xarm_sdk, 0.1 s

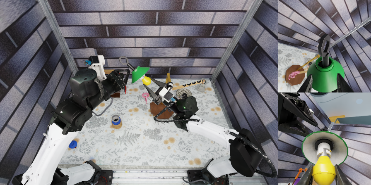R 297 18 446, 38 76 53, 60 -64 48, 38. L 283 117 510, 83 -55 -14, -29 -62 73, 42. Camera -120 59 893, 63 0 -78, 0 -100 0
right.set_servo_cartesian([297.2, 17.8, 445.6, 42.2, -44.2, -169.0])
right.set_gripper_position(341)
left.set_servo_cartesian([283.3, 116.9, 510.0, 100.6, -42.1, 49.3])
left.set_gripper_position(376)

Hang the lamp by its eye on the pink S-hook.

right.set_servo_cartesian([297.2, 17.8, 445.6, 42.2, -44.4, -169.0])
right.set_gripper_position(0)
left.set_servo_cartesian([310.3, 100.5, 505.4, 94.6, -41.2, 53.2])
left.set_gripper_position(387)
